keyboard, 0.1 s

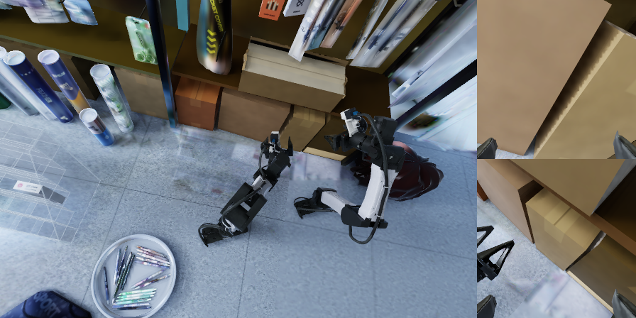R 499 790 483, -31 66 68, 87 -8 48, 91. L 325 974 534, 23 15 96, 91 -39 -16, 92. Camera 1186, 13 91 40, 99 -15 0

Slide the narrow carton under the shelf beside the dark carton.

esc
